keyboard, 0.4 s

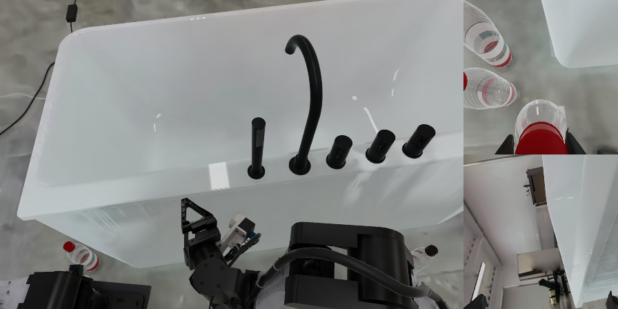R -114 627 274, -45 10 89, -9 98 -15, 91. L -477 1051 217, -3 79 61, 100 0 5, 38. Camera 1285, -3 83 56, 100 4 0

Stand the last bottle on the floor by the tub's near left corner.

L> f11 x11
